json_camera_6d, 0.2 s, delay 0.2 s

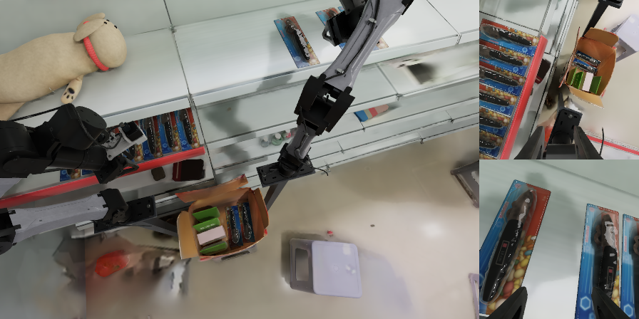R 275 -373 639, -19 -31 93, 86 -51 1, 65. L -284 8 588, 35 12 93, 58 75 -31, 30. Camera 816, 0 -39 -92
{"right": {"position": [0.275, -0.373, 0.639], "rotation": [-0.473, -0.803, -0.362, 0.860, -0.511, 0.010], "gripper": 0.065}, "left": {"position": [-0.284, 0.008, 0.588], "rotation": [0.734, -0.653, -0.189, 0.585, 0.748, -0.313], "gripper": 0.030}}

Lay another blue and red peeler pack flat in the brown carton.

{"right": {"position": [0.322, -0.392, 0.641], "rotation": [-0.365, -0.836, -0.409, 0.914, -0.406, 0.017], "gripper": 0.065}, "left": {"position": [-0.284, 0.008, 0.588], "rotation": [0.734, -0.652, -0.190, 0.585, 0.748, -0.313], "gripper": 0.030}}
